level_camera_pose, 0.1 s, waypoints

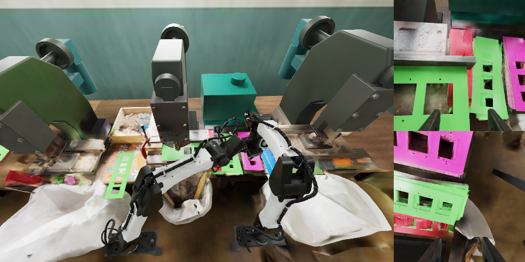R 266 679 430, 2 100 -2, 23 -2 -97, 43. L 103 626 436, 3 68 73, 99 -9 4, 50. Camera 873, 0 75 66, 100 0 0
R567670358502600498523498403043 L526657359503568573599491504050

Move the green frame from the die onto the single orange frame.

R569668355500600498506498400044 L524659361499569573600495505049
